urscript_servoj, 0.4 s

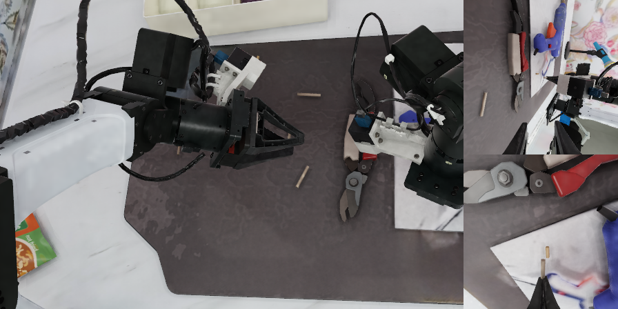R joints 37 104 70 -55 -2 -29, 258 -105 46, 0 4 -100, 91 -41 -2, 2. L joints -15 97 51 -15 60 -33, 290 74 103, 0 -90 -44, 0 -44 90, 28. Camera 10 11 719, 39 20 -90, 7 -98 -18
servoj([0.6375, 1.8159, 1.2292, -0.9667, -0.0303, -0.5018]) # right
rq_move(248) # right
servoj([-0.2652, 1.7014, 0.8832, -0.2600, 1.0547, -0.5680]) # left
rq_move(179) # left

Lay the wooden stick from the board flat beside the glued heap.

servoj([0.5933, 1.7837, 1.2828, -0.9995, -0.2941, -0.2609]) # right
rq_move(255) # right
rq_move(178) # left
